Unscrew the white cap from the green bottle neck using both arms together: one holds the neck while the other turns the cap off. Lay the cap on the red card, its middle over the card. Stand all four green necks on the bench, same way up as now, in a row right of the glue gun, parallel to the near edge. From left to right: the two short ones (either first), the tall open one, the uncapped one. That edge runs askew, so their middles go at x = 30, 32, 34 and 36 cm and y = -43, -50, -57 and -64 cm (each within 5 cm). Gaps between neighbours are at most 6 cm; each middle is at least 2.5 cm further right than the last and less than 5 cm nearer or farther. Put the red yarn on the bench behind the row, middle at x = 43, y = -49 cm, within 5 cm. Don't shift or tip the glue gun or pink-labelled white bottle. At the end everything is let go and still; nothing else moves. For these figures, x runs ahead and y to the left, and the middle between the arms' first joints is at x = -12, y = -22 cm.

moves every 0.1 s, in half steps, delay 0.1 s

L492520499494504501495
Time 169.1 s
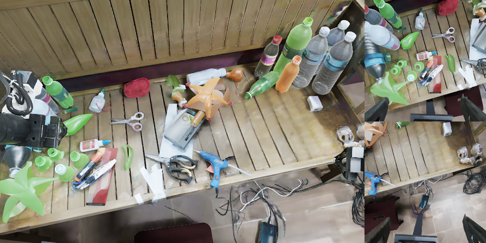C561 R593627296503588548600500493092 L419629318503589546600501491092

L484540496488508503495
L470572495475514505487
L461592493469520508489
L454610495463526510484
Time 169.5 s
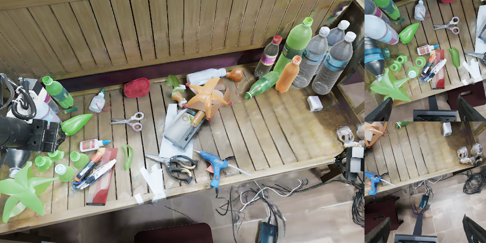C561 R593627296503588548600500493092 L416639316503594533599502486077

L450614494463530510488
L446618494462532512483
L445620491462532514489
L451620492468528512490
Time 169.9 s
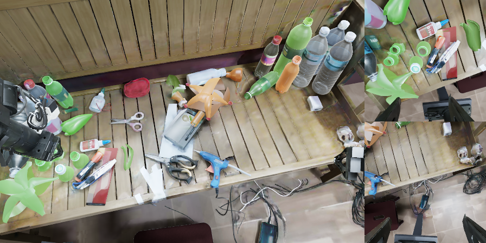C561 R593627296503588548600500493092 L409661314503599510596499472055

L459618493477522511495
L473594493487514509500
L483568492493508505500
L488534497
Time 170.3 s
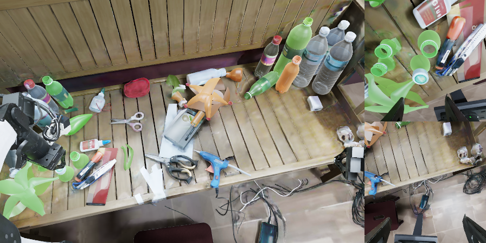C561 R593627296503588548600500493092 L405677314500600500593500463051

L490514499
L492504503
L492502503
L492502503
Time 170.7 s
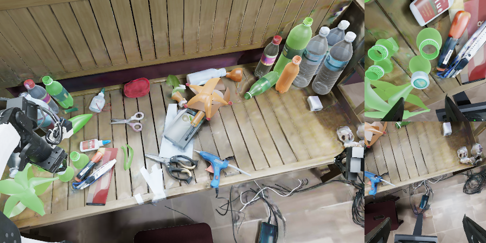C561 R593627296503588548600500493092 L405680313500600499592500462051

L492502503
L494502501
L496502500
hold
hold
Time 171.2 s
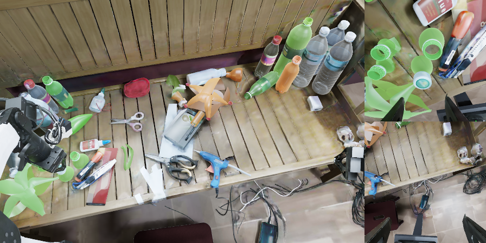C561 R593627296503588548600500493092 L404680313499600500593501462051

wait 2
L496520502
L494538501
L496550496
L499550494
L500530496
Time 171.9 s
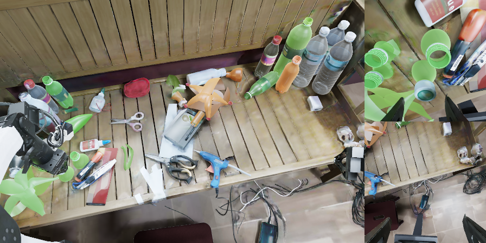C561 R593627296503588548600500493092 L403688314499600500593501463051

L500514496
L500500500500500500494
L500498500500500500494
L500498500500500500488
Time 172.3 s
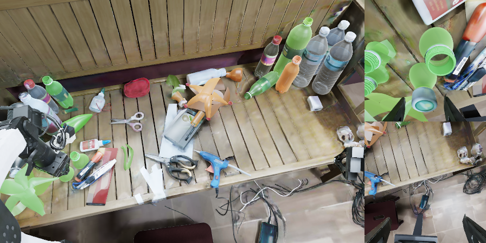C561 R593627296503588548600500493092 L403690313499600499593500463047

L500498500500500500488
L500498500500500500488
L500498500500500500488
L500498500500500500488
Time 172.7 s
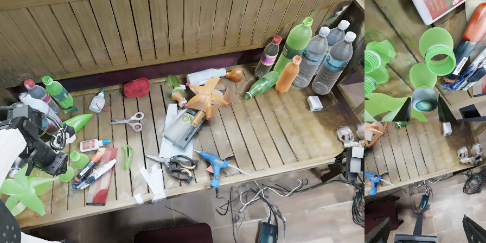C561 R593627296503588548600500493092 L403690313499600499593500463032

L500498500500500500488
L500498500500500500494
L500498500500500500494
R479510504506496503500 L497490506500500500494
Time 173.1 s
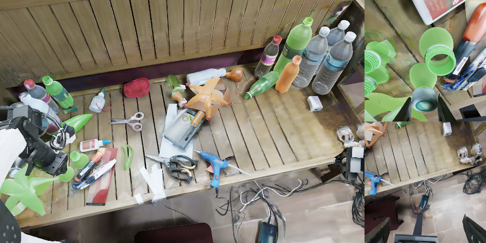C561 R593627296503588548600500493092 L403690313499600499593500463032

R459520505512492503500 L493482511500500500504
R425532507523484509500 L487470523
R399536506531480514500 L482460532
R375544505536476518494 L482436536506500501500
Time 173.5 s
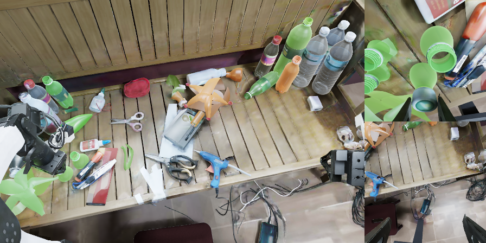C561 R587633298499584555600501500092 L402688314500600498593499463032

R364554506538474523494 L484416534
R361562504535474524492 L497400540508506501500
R363564502533476524495 L513394542508512501500
R369566505533476524494 L564428538506530497500
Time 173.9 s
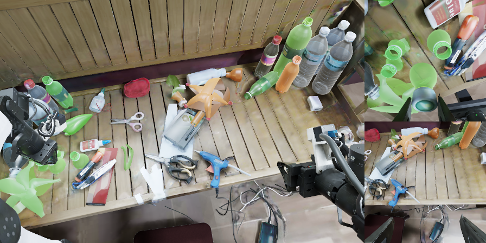C561 R559644301476564573596508525082 L400672317500600497593499462032

R377568506534478522500 L613464535505546493500
R380572506532480520495 L650490526501558488500
R380572506532480518500 L660494523502560484500
R382578508530480516494 L663496521502560482500
